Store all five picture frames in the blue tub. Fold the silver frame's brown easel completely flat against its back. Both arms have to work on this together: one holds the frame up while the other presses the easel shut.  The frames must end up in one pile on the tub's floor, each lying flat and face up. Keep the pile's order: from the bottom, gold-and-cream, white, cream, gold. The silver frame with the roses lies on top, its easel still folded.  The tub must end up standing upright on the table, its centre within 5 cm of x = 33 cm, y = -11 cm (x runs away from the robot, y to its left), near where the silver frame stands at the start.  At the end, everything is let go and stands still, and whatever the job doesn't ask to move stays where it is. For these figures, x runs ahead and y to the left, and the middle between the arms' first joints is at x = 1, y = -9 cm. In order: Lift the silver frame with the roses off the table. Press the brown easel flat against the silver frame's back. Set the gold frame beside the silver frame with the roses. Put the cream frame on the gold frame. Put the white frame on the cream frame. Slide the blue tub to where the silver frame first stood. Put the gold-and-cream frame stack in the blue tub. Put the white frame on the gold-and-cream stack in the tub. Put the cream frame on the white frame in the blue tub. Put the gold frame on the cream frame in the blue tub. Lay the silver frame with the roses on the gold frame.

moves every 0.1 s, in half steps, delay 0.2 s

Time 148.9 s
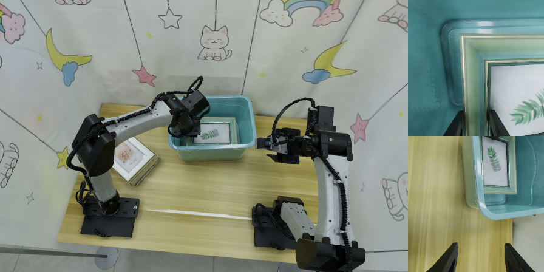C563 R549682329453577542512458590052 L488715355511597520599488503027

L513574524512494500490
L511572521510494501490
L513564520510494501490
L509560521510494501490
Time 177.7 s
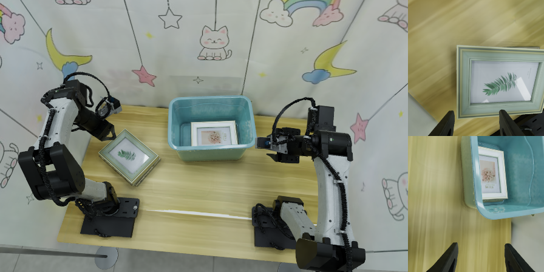C563 R549682330453577543512457590052 L410706350524597509581485443047

L490504513512508496500
L491502511512508496500
L493500511510508497500
L495500511510508497500
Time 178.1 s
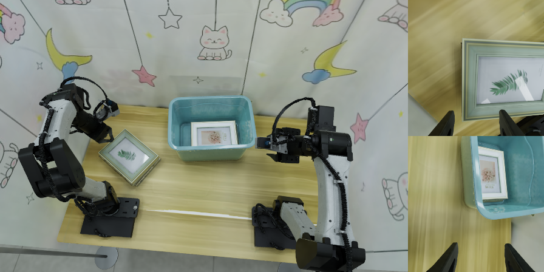C563 R549682330453577543512457590052 L407709350524597509581485443047

L495500511510506497500
L497498508510506497500
L499492508510506497500
L501488510510506497500
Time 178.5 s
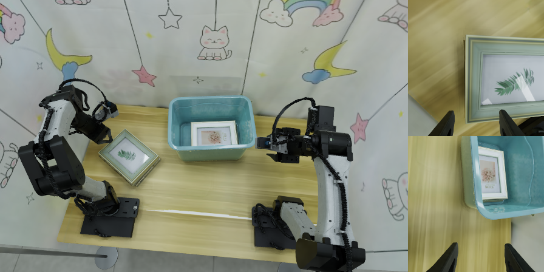C563 R549682330453577543512457590052 L406711350525597508580485442047

L503488510510506497500
L503488510510504497500
L503486510510504497500
L505486509510504497500
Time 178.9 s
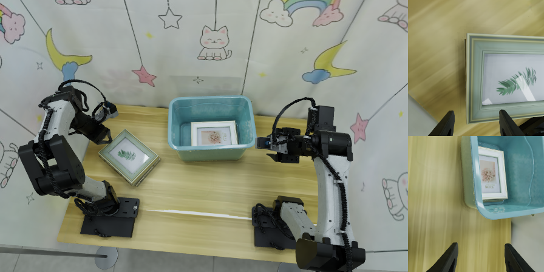C563 R549682330453577543512457590052 L405711351525597509580485442047

L505486509510504497500
L505486509510504497500
L505488507509504495500
L505486507509504495500
L505486507510504497500
L505486509510506497500
L507486509510506497500
L509510509510506497500
L512532511510506497500
L516550512510506497500
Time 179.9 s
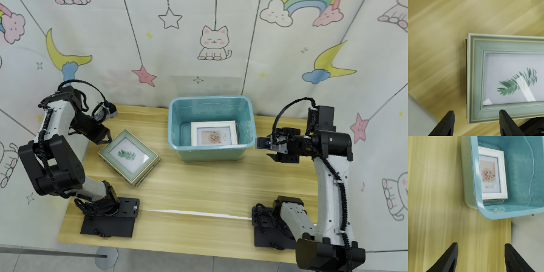C563 R549682330453577543512457590052 L405711351525597509580485442047

L515548518512506496500
L512530527514506498500
L508518529516504498500
L506514527516504498500
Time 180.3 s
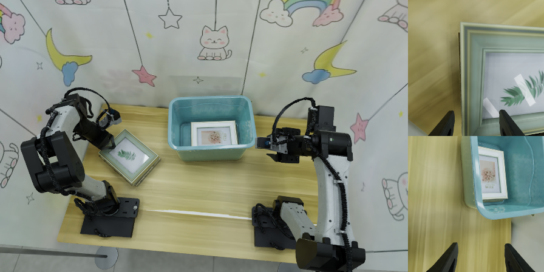C563 R549682330453577543512457590052 L406721348526596506579483442047

L507506521512504496500
L509506519512502496500
L509504519512504496500
L508508517512504496500
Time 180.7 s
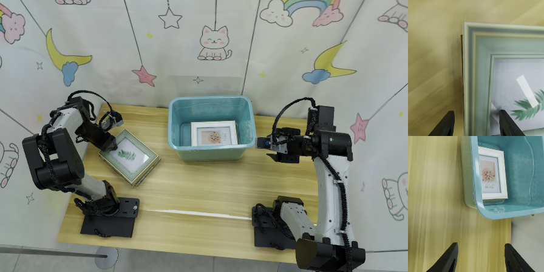C563 R549682330453577543512457590052 L406725350525597507579484441047

L508508515510504497500
L508508515510502497500
L508508513510502497500
L508508513510504497500
L508508513510504497500
L508508513510502497500
L508508513510504497500
L506508513510504499486
L506508513510504499486
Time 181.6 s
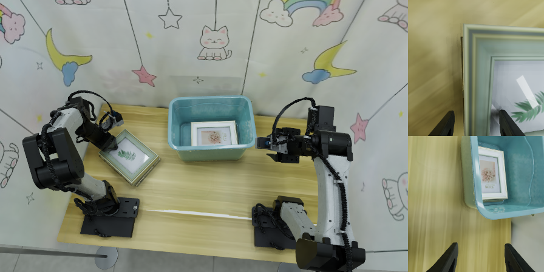C563 R549682330453577543512457590052 L407725350526596508579484441047

L502508516510502501477
L498510516510504503483
L498504514508504503490
L500506512508504503492
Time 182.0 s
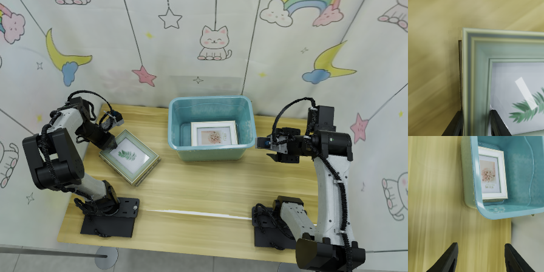C563 R549682330453577543512457590052 L408725350528596509579482441028

L498506512508504503492
L498506512506504503492
L497506510506504503490
L498506512508504503490
L497496510508504503490
L499486508508504503490
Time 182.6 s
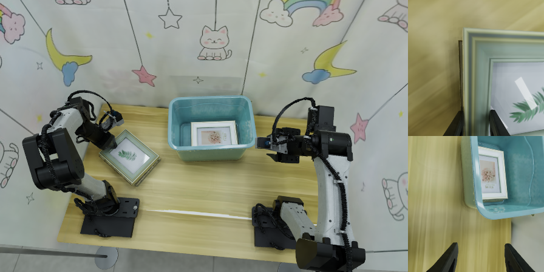C563 R549682330453577543512457590052 L408725350528596509579482441027

L499488508506504503490
L497488508508504503490
L497488510508504503490
L498488512508504503490
L498488512508504503490
L498488512508504503490
L498488512508504503490
L498488512508504503490
L498488512508504503490
L498488512508504503490
L498488512508504503490
L498488512508504503490
L498488512508504503490
L498486512508504503515
L498484512508504503515
L497482510508504503511
L497480510508504503500
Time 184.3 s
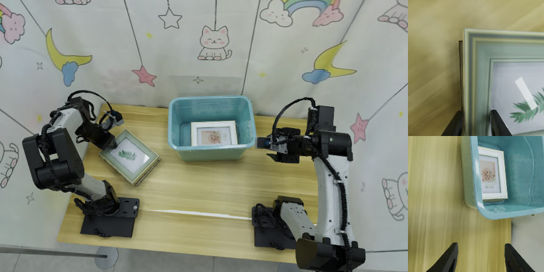C563 R549682330453577543512457590052 L408725350528596509579482441035

L497462510508504503505
L499446508508504503505
L499430508508504503507
L499418508508504503505
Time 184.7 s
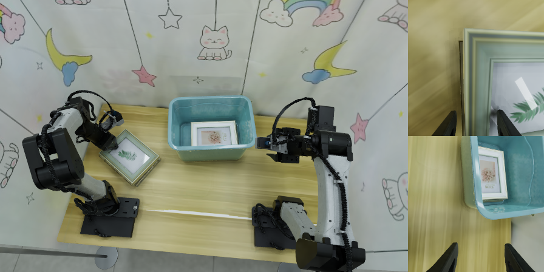C563 R549682330453577543512457590052 L407725350528596509579482441044

L501430504508504503500
L502448498506504503500
L503462494504504501500
L504466497506504503500
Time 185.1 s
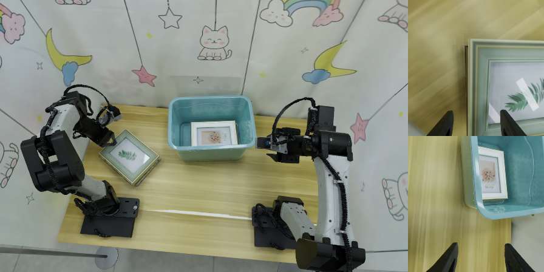C563 R549682330453577543512457590052 L407718351528596510579483441049

L502466502508504503500
L500466502508504503500
L503466504508504503500
L503466504508504503500
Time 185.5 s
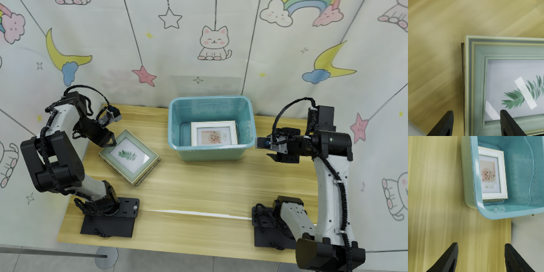C563 R549682330453577543512457590052 L407718351528596509579482441049

L501466504508504503500
L501466504508504503500
L501466504508504503500
L501466504508504503500
L501466504508504503500
L501470504508504503500
L503480504506502501500
L502492500
hold
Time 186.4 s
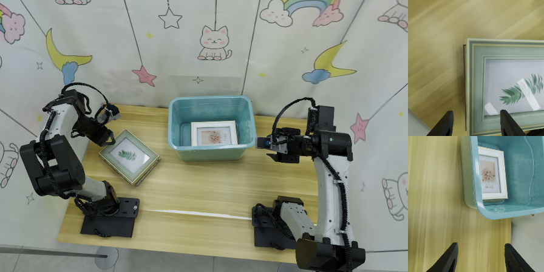C563 R549682330453577543512457590052 L407714351527596512579486440049

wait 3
L499522510504504501500
L498542516506504501500
L498546516506504501500
L500554512
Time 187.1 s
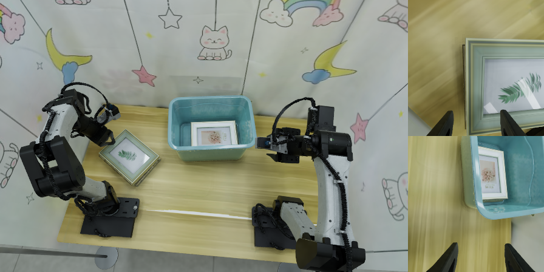C563 R549682330453577543512457590052 L407715351526596513579486440049

L500556512
L499556510502500500496
L499554508
L499548508
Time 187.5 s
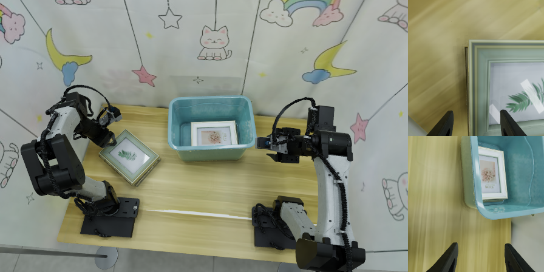C563 R549682330453577543512457590052 L407720352526596513578487439049

L499538508
L501530506
L501526504
L500524502
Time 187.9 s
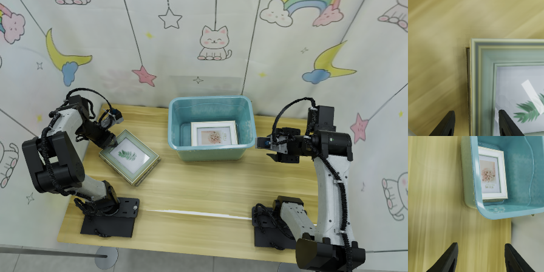C563 R549682330453577543512457590052 L407723353526595515578488439046

L502524500
L502524500
L502524500
L502524500498500498487
L502524500498500498487
